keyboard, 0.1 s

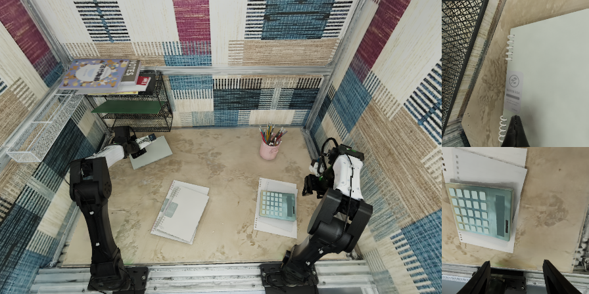R 352 762 374, -17 99 0, 98 17 -10, 60. L -413 849 695, 8 72 69, 46 58 -67, 0. Camera 905, 0 78 63, 100 0 0

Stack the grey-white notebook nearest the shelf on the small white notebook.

L> a2 f1 w6 i1 e1 j1
